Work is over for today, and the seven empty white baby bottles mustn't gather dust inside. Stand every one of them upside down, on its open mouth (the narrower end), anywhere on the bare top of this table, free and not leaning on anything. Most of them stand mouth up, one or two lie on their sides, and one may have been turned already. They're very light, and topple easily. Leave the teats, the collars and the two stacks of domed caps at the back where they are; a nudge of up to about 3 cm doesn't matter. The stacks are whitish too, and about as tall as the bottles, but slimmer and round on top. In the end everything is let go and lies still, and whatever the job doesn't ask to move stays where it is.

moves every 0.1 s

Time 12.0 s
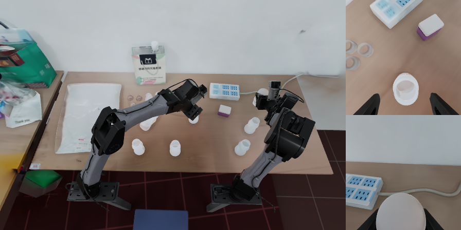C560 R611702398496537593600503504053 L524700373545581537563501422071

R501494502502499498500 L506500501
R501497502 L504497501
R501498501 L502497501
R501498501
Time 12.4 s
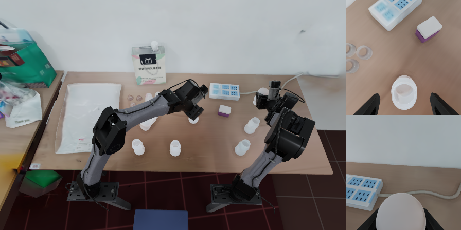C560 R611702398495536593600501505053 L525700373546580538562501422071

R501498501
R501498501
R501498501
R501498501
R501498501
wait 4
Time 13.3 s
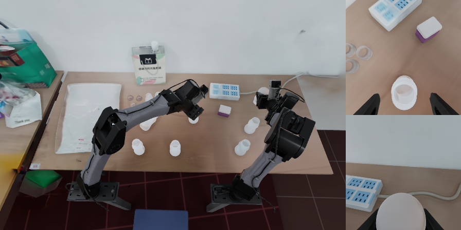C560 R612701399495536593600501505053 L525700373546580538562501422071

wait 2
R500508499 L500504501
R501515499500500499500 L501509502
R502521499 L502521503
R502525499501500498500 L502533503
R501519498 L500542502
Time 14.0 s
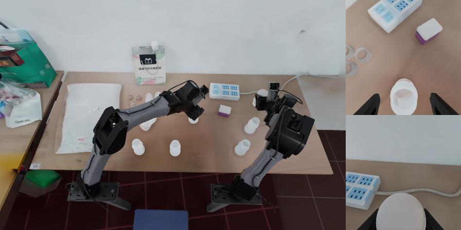C560 R612706399495537593600501505053 L526703374547579538562501422071

R500513498502500497500 L498544500
R498508497 L499532501
R498507496 L500521502
R497508495 L500511502500500499495
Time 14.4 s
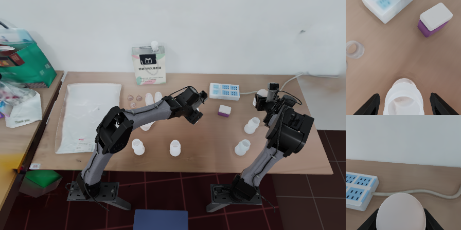C560 R613707400496535594600499505053 L526711374547580538562501421070

R497509495 L499510501499500500495
R497510495499500500524 L497511500499500501492
R497510495499500500524 L496512499499500502492
R497509495499500500515 L496512499499499502492
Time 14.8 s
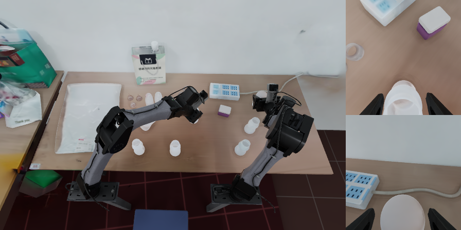C560 R612708399496535594600499505075 L527710374548579538562500421059

R499506497 L495512499498499502492
L496511500498499502492
L497508500499499502492
L498505499499500501492
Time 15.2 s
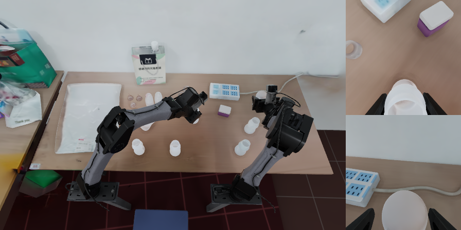C560 R612709399496535593600499505076 L526712374547580537562500421050

L498504499499500501492
L498504500499500501495
L498504499499500501495
R500495500 L499499499499499500506
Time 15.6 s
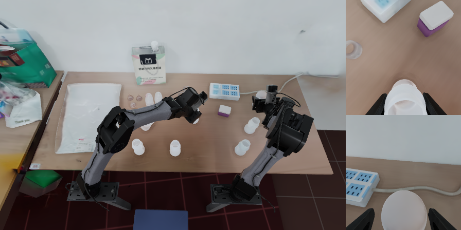C560 R612709399496535593600499505076 L526712374547580537562500421050

R500489500 L499494498
R496476500499500502500 L496485498496497495500
R491463499498499504500 L493475499494495491500
R475452499497497511500 L486466497490492484500
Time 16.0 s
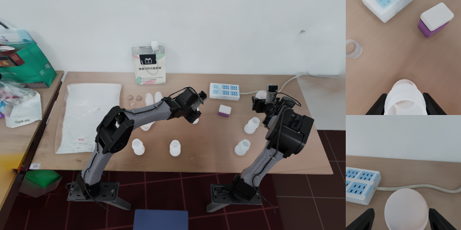C560 R611709398495538593600501505076 L526712374548580537563498422050

R459444500496495516500 L479458496487490478500
R438451500493492526517 L474451496485487473500
R419462498489490534517 L477444499486486468500
R411472492487489539509 L482437501488485464500
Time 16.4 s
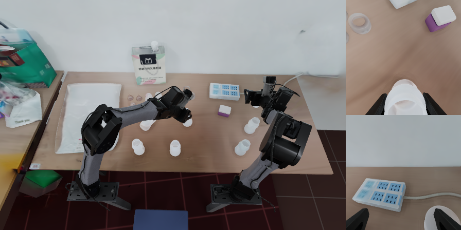C560 R594694397481540590597520511091 L514711371557577530571472435050

R411475486485490540500 L486431503490485461500
R413474481486490540500 L488427504491485460500
R413475476485491539500 L487425505491486459500
R412478471484491539500 L486426505491486459500
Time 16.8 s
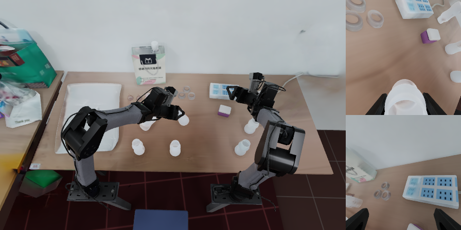C560 R568687394458539582583553517091 L505704370571563531569444455050

R412478470484491539500 L484426504492486460500
R414477469485491538500 L483426504492486460500
R416474470486491537500 L482425503493486460500
R420468468488492537500 L481425504493486460500
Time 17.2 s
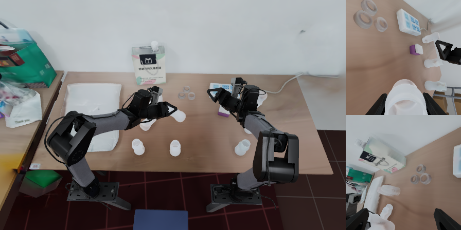C560 R544686385440536571562577513091 L498697370580547536557422474050

R423463467490492537500 L479425503493486460500
R426460462491492537500 L477425503493486460500
R429458460491492537500 L475424502494486461500
R438458463492494535500 L477427502496487464500
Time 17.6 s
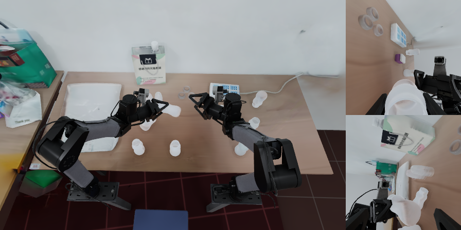C560 R516681370421522557529596503091 L489688370584527547531405498050

R447458469494496532500 L478430501497488466500
R465461480497500525500 L483437502500491472500
R478465488499502520500 L486444502502492478500
R490471495500503514500 L489450503505494483500
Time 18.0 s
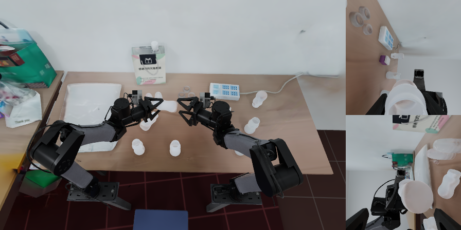C560 R503676362415509552508600497091 L485681369585514551512401508050

R495476497501503510500 L491455503506495487500
R498482499501503507500 L492459504507495490500
R498486498501503505500 L493462504508495492500
R499488498501502504500 L493463503508496492500
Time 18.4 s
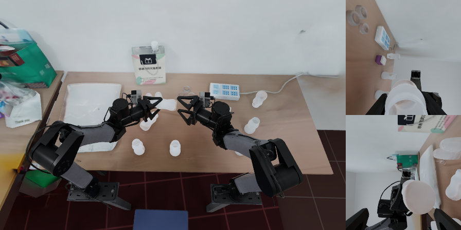C560 R503673363415505553503600496091 L485680369585512552508401510050

R500489498501502503500 L493463503509496493500
R499489498502502503500 L493464503509496493500
R499489498502502502500 L494468502508497494500
R500490498502501502500 L496479502505498496500
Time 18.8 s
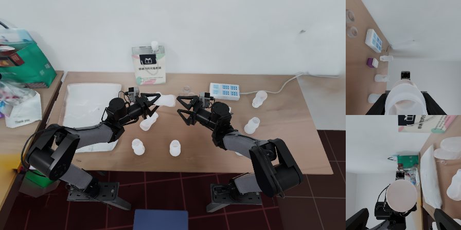C560 R502672362416504554502600496091 L483672370584504555502400503050

R501491499 L499491502502499498500
R501494499 L500498502
R500497500
hold
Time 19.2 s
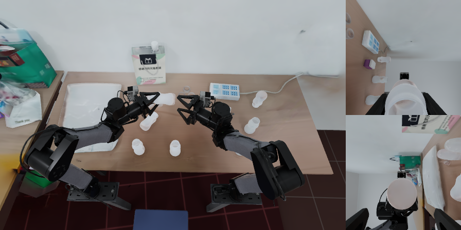C560 R503670362416502554501600497091 L483671370583502555501400502050

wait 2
R495500502500500500495
R489500505500501500495
R481499511500501500492
R475499518500502500492
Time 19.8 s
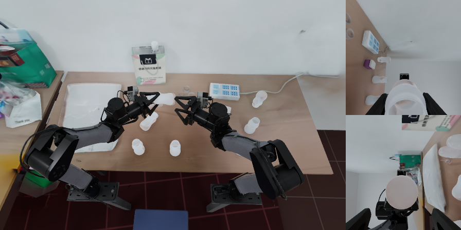C560 R499671362416502554501600497084 L483671370583502556501400502050

R475498523500502500492
R478498523501502500492
R485498519501502500493
R489498516
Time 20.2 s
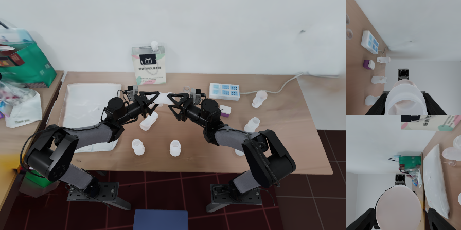C560 R493671366416503555501600497074 L483670370583502556501400502050

R493499512 L501502499
R495499509 L501502499
R496500508500501500495 L500502500
R496500507500501500495 L501502500
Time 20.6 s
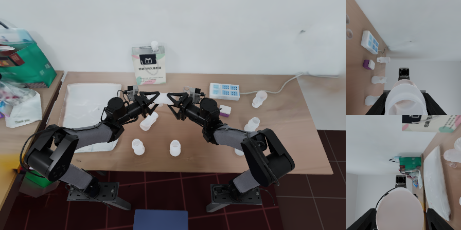C560 R492670367417502555501600497070 L483670370583502556501400502050

R496500507500500500492 L501502500
R496501507500500500492 L500502500
R497501506500500500492 L500502500
R498501503500500500492 L500502500
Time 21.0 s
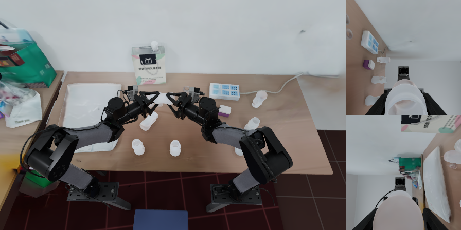C560 R491671368417503556501600497059 L483670370583502556501400502050

R499499501500500500492 L500502500
R500499501500500500492 L501502499
R500500500500500500492 L501502499
R500501500500500500492 L500502500
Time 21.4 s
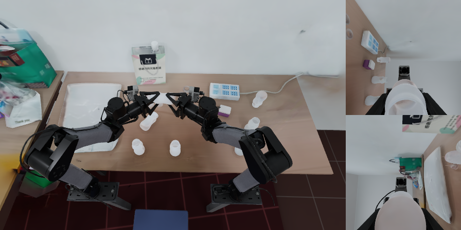C560 R491670369417502556501600498053 L483670370583502556501400502050

R500501500500500500495 L500502500
R500501500500500500495
R500501500500500500506 L500502499500500501533
L500502500500500501533
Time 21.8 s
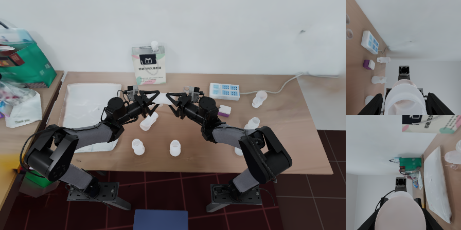C560 R491670369417502556501600497053 L483670370583502556501400502072

L500502499500500501519
L501502499
R503499497 L497502497
R506499495 L494501495
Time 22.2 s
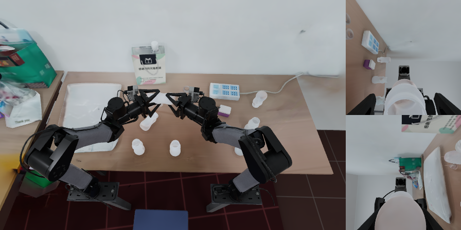C560 R491670369417502556501600497053 L483670370583502556501400502082

R516500491500500499500 L489502490501501502500
R525501486500500498500 L484503485502502504500
R537502487499500493500 L487505478505505508500
R544504491498499489500 L493506474509509512500
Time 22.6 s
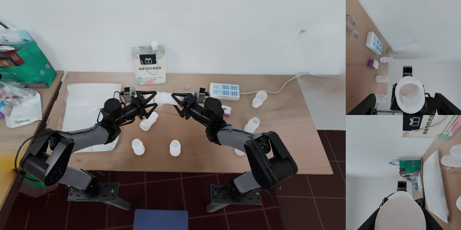C560 R499669369419502559502600499053 L479671368583505555505400500082

R547512500496498481500 L503510473511513517495
R547523505493497476500 L508517473512515521495
R546526509490495473500 L511519473513516524492
R546524509490494472500 L514516474515517524492
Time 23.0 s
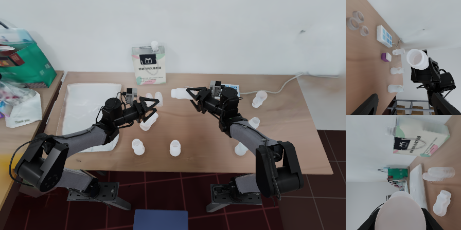C560 R516670377425519563522598496053 L481677362587517546525404490074

R548524505490494471500 L516510473516518524494
R548530501488494471500 L516509472517519523500
R549537497486494472500 L514511472516519524500
R551539494485494473500 L512513471516518524500
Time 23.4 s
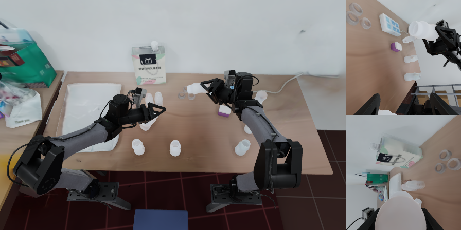C560 R534672384435541564548588493053 L486680357588533535543414472070

R552536492485495474500 L511514471515518524500
R553532492486495475500 L510514472515517524500
R554530492487496474500 L508514475516516524500
R555529492487497474500 L507515477516515525500
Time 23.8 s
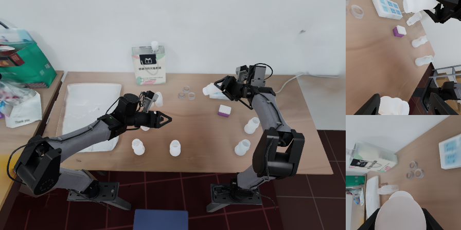C560 R551677389448560562568572487053 L492683348585547523553430452070

R556528490487498474500 L506518478515515526500
R557526489487498473500 L506521479515514526500
R558526486487499473500 L504525479514514527500
R559525485486499473500 L503529479514513528500
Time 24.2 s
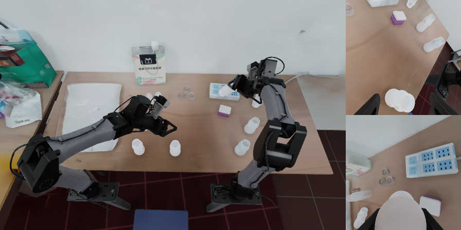C560 R570681392468574560585550483053 L496686341576562519556451434070

R556526483486499473500 L501528480514513528500
R555527484486500473500 L501526481514513528500
R543533483487500474500 L500524482514513528500
R534537484487500475500 L499523483515513528500
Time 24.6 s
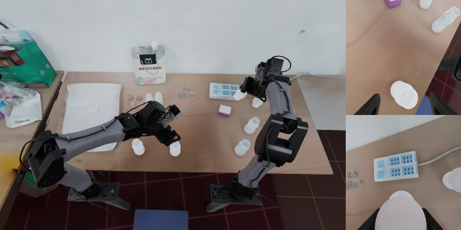C560 R586687392491583555594525478053 L500691335562576517554474420070

R521540485489500479500 L497522485514512526500
R512544486490500481500 L495521487512510524500
R506539488491500486500 L493517492509507519500
R502529491493499489500 L492514495507505515500
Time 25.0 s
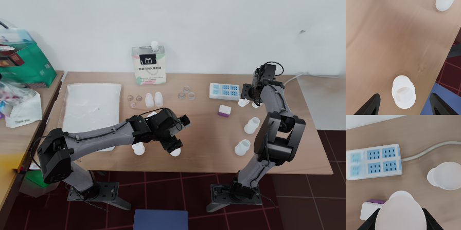C560 R590697390506586550597507476053 L502696330550585520547493412070

R503519493495500493500 L491510497505503511500
R503516492495500495500 L493508498504502508500
R501515490495499498500 L494506498502501506500
R499516489494499499500 L495506499501500505500
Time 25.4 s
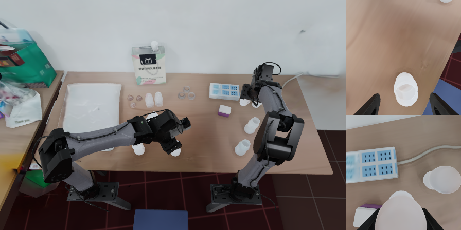C560 R591697391511585551597502475053 L501697330546586521546498411070

R498516488494499500500 L496505498501500505500
R498516488494499500500 L497505499501500504500
R497516488494498500500 L497504498501500503500
R497513489494499501500 L497503499
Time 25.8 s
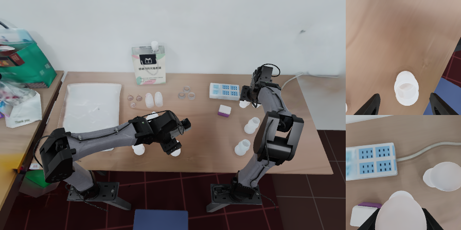C560 R591699390511586549597501476053 L500697330543587522545500411070

R498508493496499501500 L498502499
R499505494497499501500 L499502499
R499504495
R499503495
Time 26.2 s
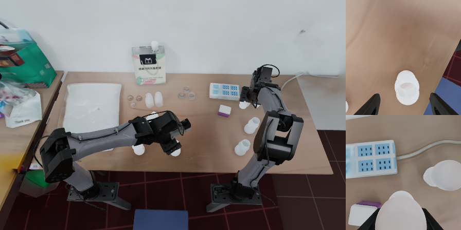C560 R591700389511587548597500477053 L500698330543588522546501411070

R499503496
R499502497
R499501498
hold
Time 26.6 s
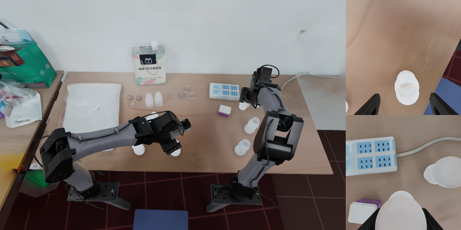C560 R591701388511588547597500477053 L500698330543588522546501411070

hold
hold
hold
R500508502501500499500 L500506499
R501517503502500497500 L502511498
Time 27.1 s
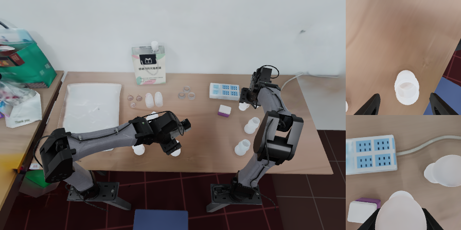C560 R590703387510588545597500477053 L500698329542588522545501411070

R502525504503501497500 L503524498
R504525509506501496500 L505533499
R505514514508501495500 L505536502
R506504516508501495500 L507532504501499497500
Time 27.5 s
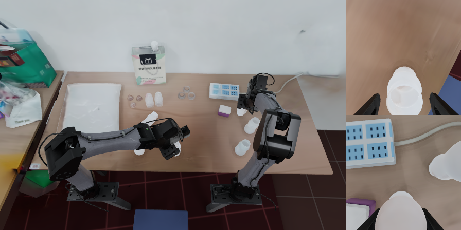C560 R590711386511588545597500477053 L498710327539590520544501410070

R505500513506501496500 L509518506501499495500
R504500509504501497500 L510509506502499495500
R503500507503501498500 L509501505502499495495
R503500506503500498500 L507499504501499496495
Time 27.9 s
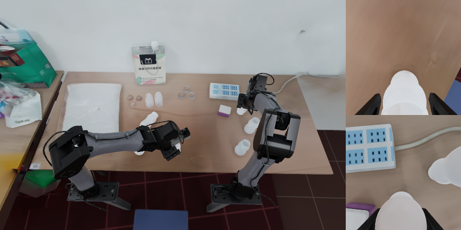C560 R590711388512587547597499477053 L500714328540589521544501410067

R503500506503500498524 L505500503501499497492
R503500505502500498524 L503501503500499498492
R502500503502500498515 L503501502500499498492
R501496503 L502501502500499498492
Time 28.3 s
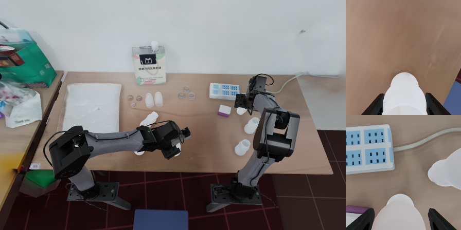C560 R591713388513587548597498477075 L500714328541589521544501410055

R501496503 L502500502500499498492
R500495502 L501500502500499499492
R500495501 L501499502500499499492
R500496501 L501500501500499499495
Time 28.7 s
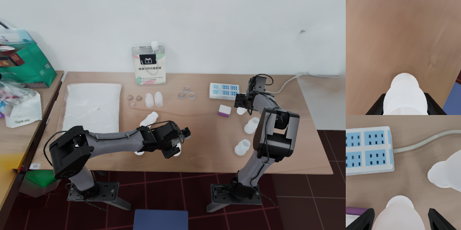C560 R591712389514586549597498477076 L501714329542588521544500410050

R500496500 L500499500500499499495
R500492500 L500495500499499499506
R500487500 L500491500498498499500
R500473500 L499481503496496495500
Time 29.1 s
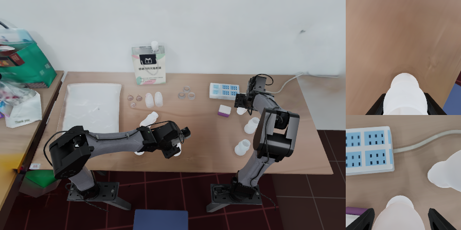C560 R591712389514586549597498477076 L501714329543588522546500411050

R500459500 L498471505493495491500
R493446500501500504500 L496462513489491484500
R485439498502500507500 L495454517486489478500
R467449493502499517517 L496453519484487473500
